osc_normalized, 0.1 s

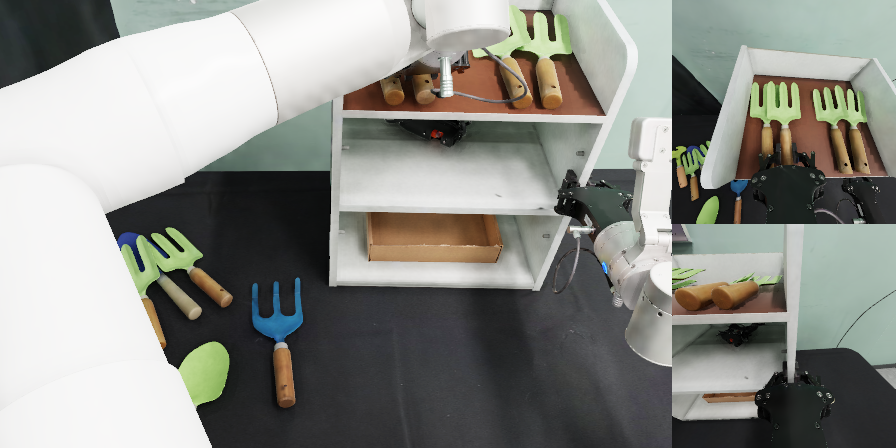R 553 -149 216, 98 -5 -21, -5 -100 0, 11. L 595 65 350, 71 -7 -70, -1 -100 9, 21. Camera 0 197 719, 69 -5 -72, -4 -100 3

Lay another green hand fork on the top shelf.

[0.000, 0.000, 0.000, 0.000, 0.000, 0.000, 1.00, -0.002, -0.001, 0.004, 0.000, 0.000, 0.000, -0.03]
